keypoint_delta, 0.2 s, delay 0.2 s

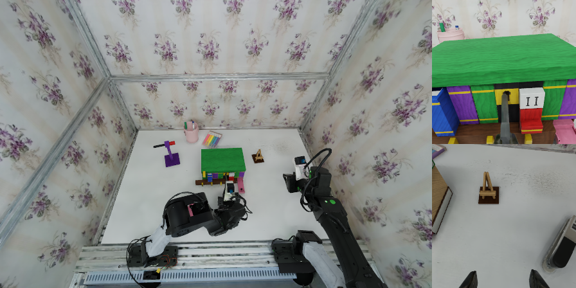R 336 704 403, -12 59 80, 99 0 16, 49. L 56 799 402, -6 9 99, 100 3 5, 7. Camera 884, 0 77 64, 100 0 0

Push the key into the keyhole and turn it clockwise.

R500500500496500499505500501 L501498500494500499508500500
